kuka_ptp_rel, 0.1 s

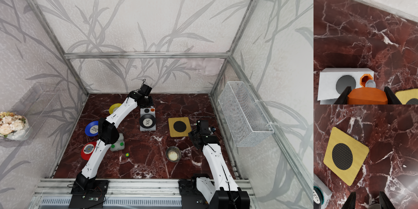R joints 0 59 42 -44 0 60, 256 -308 122, 48 -1 -88, -77 -48 -42, 35. L joints -33 148 148 -57 -3 -43, 529 -18 118, 48 -23 -84, 12 -94 33, 45. Camera -107 -85 905, 63 1 -78, 1 -100 -1

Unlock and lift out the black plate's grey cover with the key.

R: PTP_REL {A1 0.57, A2 0.19, A3 0.01, A4 0.29, A5 0.08, A6 0.52}
R: GRIP(35.6)
L: PTP_REL {A1 0.14, A2 -0.99, A3 -1.58, A4 0.65, A5 -0.04, A6 -0.07}
L: GRIP(0.0)
